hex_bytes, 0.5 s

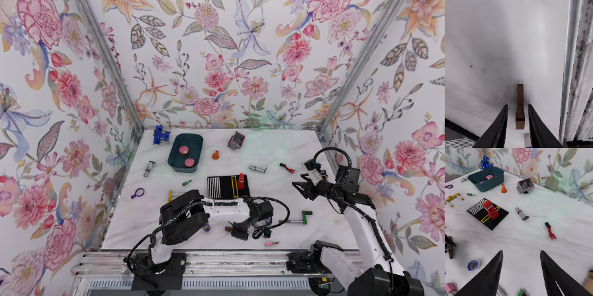R 327 696 395, -51 57 64, 78 1 62, 57. L 81 861 243, -6 100 2, -27 0 -96, 33. Camera 882, 1 77 63, 100 -1 0

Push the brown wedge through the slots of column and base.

80080080080080080062980080281F800800800A91
